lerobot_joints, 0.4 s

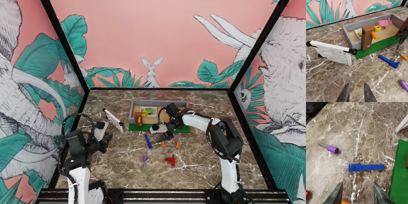R joints 34 119 85 -41 -47 -71, 293 38 75, -27 71 -65, 93 36 0, 48. L joints 17 42 32 -31 41 28, 252 283 183, 77 -41 -49, -45 -89 3, 23. Camera -106 61 884, 64 0 -77, 1 -100 1
{"right_j1.pos": 34.3, "right_j2.pos": 119.2, "right_j3.pos": 84.8, "right_j4.pos": -40.8, "right_j5.pos": -47.0, "right_j6.pos": -71.2, "right_grip.pos": 53, "left_j1.pos": 17.4, "left_j2.pos": 41.6, "left_j3.pos": 32.1, "left_j4.pos": -31.0, "left_j5.pos": 41.2, "left_j6.pos": 27.6, "left_grip.pos": 25}

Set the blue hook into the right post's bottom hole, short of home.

{"right_j1.pos": 35.8, "right_j2.pos": 121.8, "right_j3.pos": 86.3, "right_j4.pos": -42.7, "right_j5.pos": -48.8, "right_j6.pos": -72.0, "right_grip.pos": 53, "left_j1.pos": 17.5, "left_j2.pos": 41.0, "left_j3.pos": 34.2, "left_j4.pos": -32.3, "left_j5.pos": 39.2, "left_j6.pos": 27.5, "left_grip.pos": 27}
